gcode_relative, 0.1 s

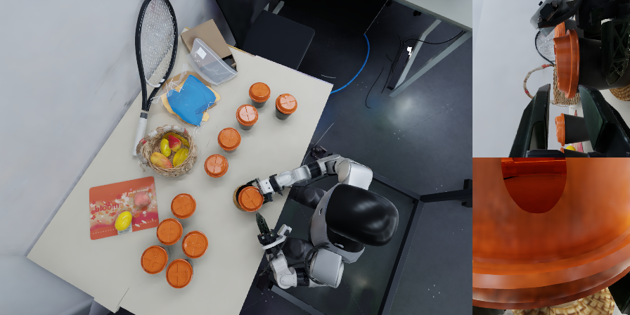R 273 28 36, 66 72 -19, 73 -68 -3, 68. L 208 74 98, 72 -70 2, 1 -1 -100, 25. Camera 277 126 955, 11 -24 -96, -91 -41 0

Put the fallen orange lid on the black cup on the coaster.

T1 G91 G1 X0.0 Y0.0 Z0.0 A0.0 B0.0 C0.0 S59.0
T2 G91 G1 X2.1 Y-1.7 Z0.0 A-0.3 B-0.5 C0.0 S26.0
